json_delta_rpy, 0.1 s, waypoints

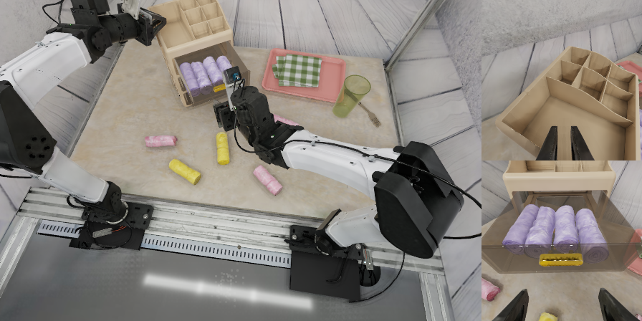R 311 12 201, 78 51 -37, 54 -84 0, 71. L 484 228 292, 82 -45 -35, -49 -87 -2, 13. Camera -102 -77 708, 42 6 -91, 14 -99 0

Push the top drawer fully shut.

{"right": {"position": {"x": 2.2, "y": 2.2, "z": 0.6}, "rotation": {"roll": -0.2, "pitch": -0.4, "yaw": 0.1}}, "left": {"position": {"x": 0.9, "y": 4.3, "z": -21.1}, "rotation": {"roll": 0.2, "pitch": 3.2, "yaw": 1.5}, "grip": 0.13}}
